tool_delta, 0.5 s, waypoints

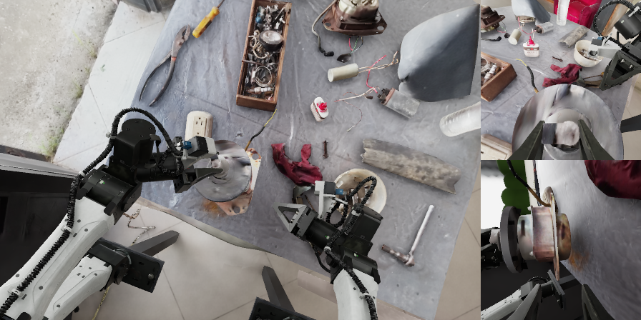R 98 768 -14, -76 41 50, 35 91 -21, 42. L -51 688 85, 88 46 12, 23 -17 -96, 34. Camera 870, 0 99 13, 100 0 0

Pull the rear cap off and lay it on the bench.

R494493502505496502499 L532507496493515512466
